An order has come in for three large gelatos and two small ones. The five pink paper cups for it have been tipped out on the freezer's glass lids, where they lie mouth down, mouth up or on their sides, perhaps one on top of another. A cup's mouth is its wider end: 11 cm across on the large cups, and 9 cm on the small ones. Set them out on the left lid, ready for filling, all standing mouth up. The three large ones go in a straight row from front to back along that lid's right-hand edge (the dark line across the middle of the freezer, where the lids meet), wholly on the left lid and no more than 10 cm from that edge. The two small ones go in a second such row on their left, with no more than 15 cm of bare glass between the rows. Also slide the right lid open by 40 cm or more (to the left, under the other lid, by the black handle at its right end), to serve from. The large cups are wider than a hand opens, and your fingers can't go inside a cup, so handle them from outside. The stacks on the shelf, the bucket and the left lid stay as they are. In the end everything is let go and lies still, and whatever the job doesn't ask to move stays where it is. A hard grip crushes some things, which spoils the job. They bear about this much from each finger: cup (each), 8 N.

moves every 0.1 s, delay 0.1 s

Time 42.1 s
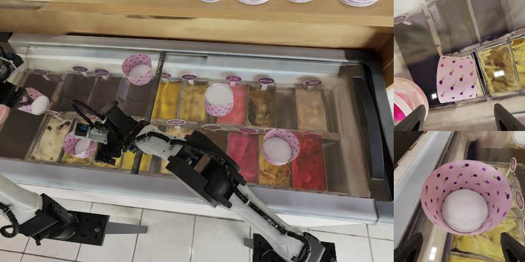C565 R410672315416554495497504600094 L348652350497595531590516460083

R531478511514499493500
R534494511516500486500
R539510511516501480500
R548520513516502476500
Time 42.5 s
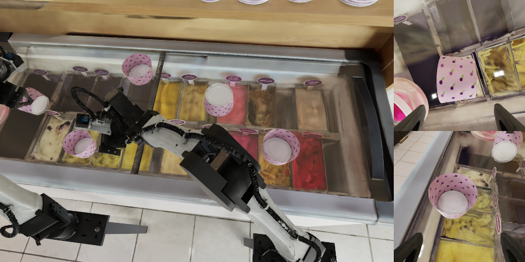C565 R418661319419558505497487599094 L348652350497595531590516460083

R553523516515502474500
R556520518515502473500
R556516519514501473500
R545515512510500478500
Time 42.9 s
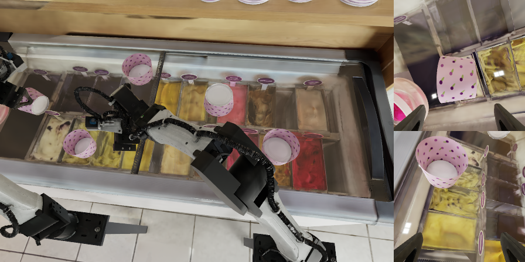C565 R431662325434572518496472596094 L348652350497595531590516460083

R545516511509499478500
R549517510508499477500
R545518508506499479500
R548515510506499478500
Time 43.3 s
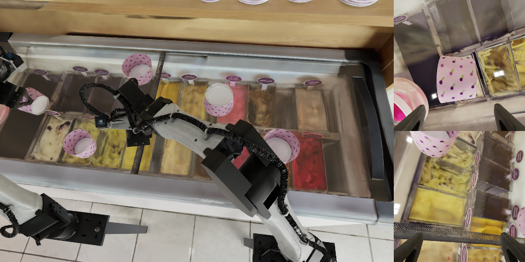C565 R442662329447580526490464593094 L348652350497595531590516460083

R550513511506499477500
R545513509505499479500
R548513509504498477500
R552513510504497475500
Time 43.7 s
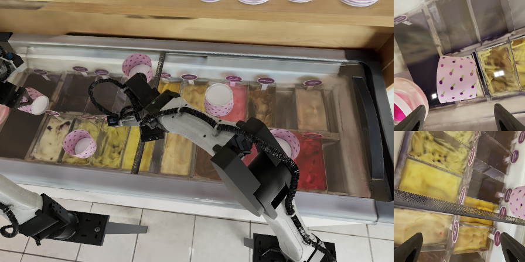C565 R453662333460586533484458589094 L348652350497595531590516460083

R546513507503497477500
R548509509503497477500
R549505511503496476500
R542504508502497479500
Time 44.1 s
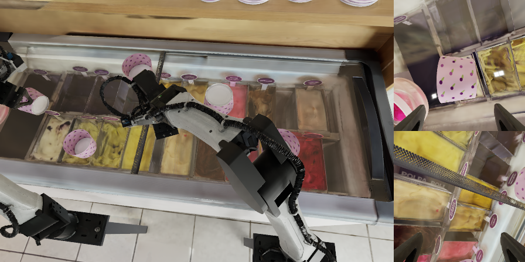C565 R465664337477590536474458587094 L348652350497595531590516460083

R545502510502496477500
R547500512502495475500
R537499509501495479500
R540501510500495477500
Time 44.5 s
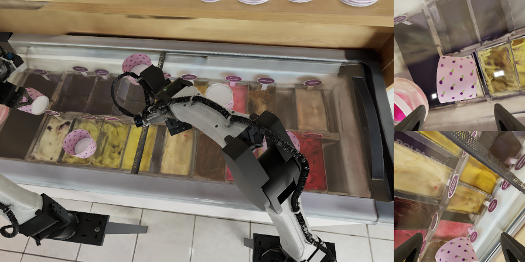C565 R475664340490592539465460585094 L348652350497595531590516460083

R544505509498494473500
R548508509497493470500
R549514509495493468500
R541522503493494472500
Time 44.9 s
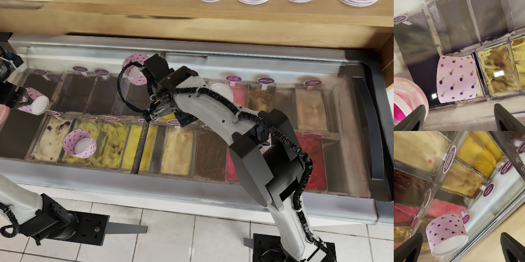C565 R485657346506589545454463580094 L348652350497595531590516460083

R538528499491493472500
R535529497490493473500
R532526499491494475500
R527524499492495479500
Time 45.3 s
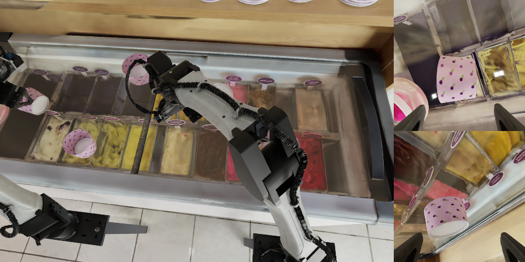C565 R492658348519588544443473578094 L348652350497595531590516460083

R526523497491495480500
R524523497491495480500
R524524497491496480500
R524525497491496480500
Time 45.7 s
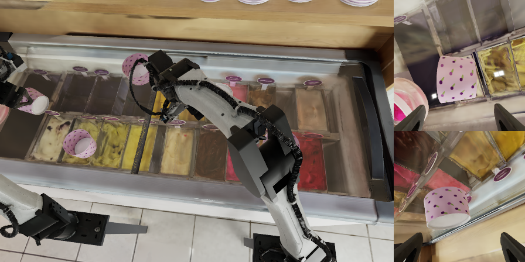C565 R495657349526585545438479576094 L348652350497595531590516460083

R523525496491497482500
R522524496491496482500
R521523496490496482500
R519523496491497484500
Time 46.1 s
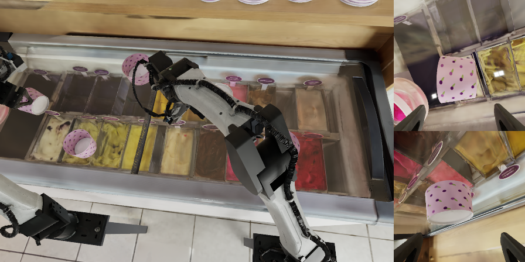C565 R497657350532583545434486574094 L348652350497595531590516460083

R517524495491498486500
R516525493491499488500
R515525493491500489500
R515525493492500489500
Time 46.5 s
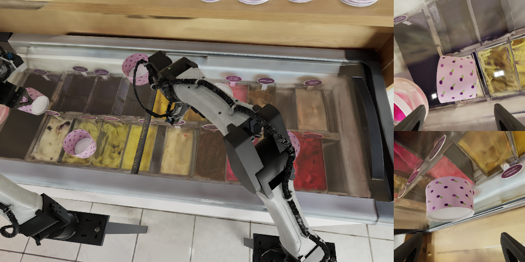C565 R498657350534583545433488573094 L348652350497595531590516460083

R515525494492500489500
R513522493492500491500
R509515495494500494500
R504505497497500497500
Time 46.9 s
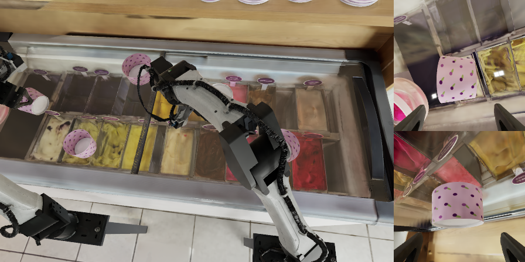C565 R501664349541582539432499574094 L348652350497595531590516460083

R501498499
R499498500
hold
hold
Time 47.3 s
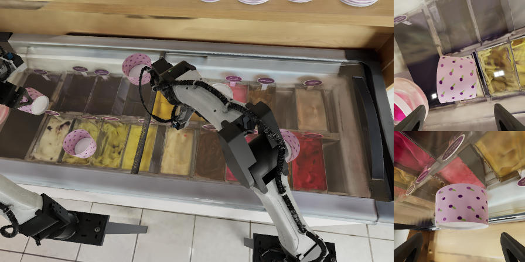C565 R502664349542582539432500574094 L348652350497595531590516460083

L499505502
L499510503
L498516504500499500500
L497520506
L496519508
L495514509
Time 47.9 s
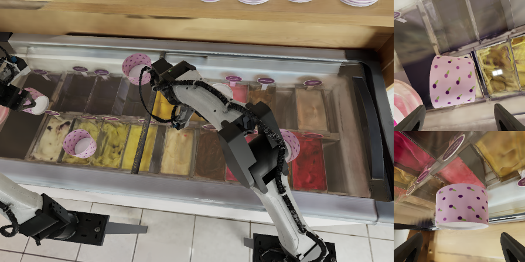C565 R502664349542582539432500574094 L348658349498596528591514460083

L495511510503498501500
L496509510503498501500
L496510509
L497511508
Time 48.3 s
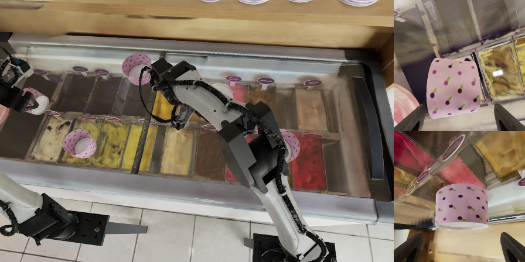C565 R502664349542582539432500574094 L348660350498596529591514461083

L498510508
L498509508
L498506507
L498503506
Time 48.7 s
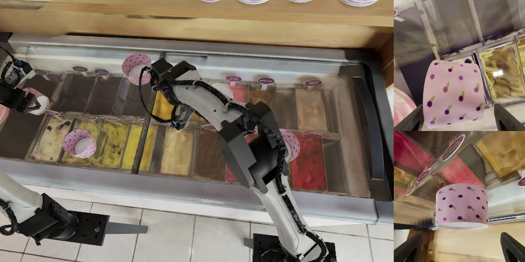C565 R502664349542582539432500574094 L347663351498596529591514461083

L498502505
L498502505
L499502505
L499502504
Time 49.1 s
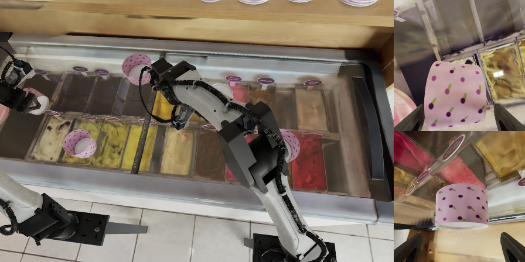C565 R502664349542582539432500574094 L347663352497595530591515462083

L499502502
hold
hold
hold
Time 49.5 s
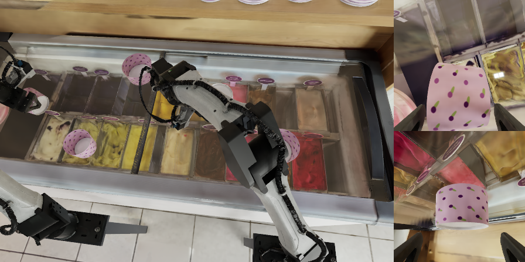C565 R502664349542582539432500574094 L346663352497595531591515463083

hold
L501500500499501500469
L501500500499501500469
L501500500499501500485
